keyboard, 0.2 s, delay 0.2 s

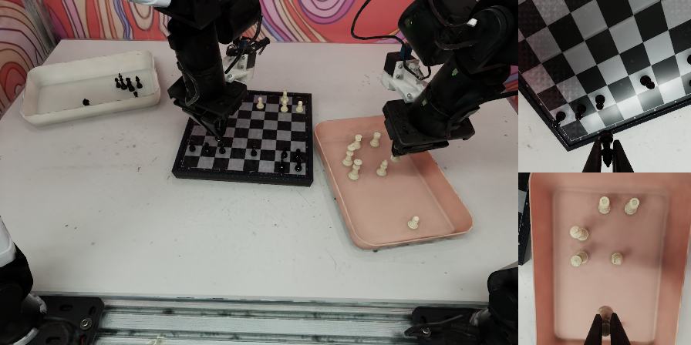R 212 375 374, -7 95 31, 98 1 20, 8. L -69 391 436, 6 99 10, 86 0 -51, 8. Camera 483, 0 75 66, 100 0 0

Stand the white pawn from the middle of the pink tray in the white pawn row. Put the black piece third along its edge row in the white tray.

R> a37 f1 w45 q10 x5 L> a43 r1 w35 q4 x4
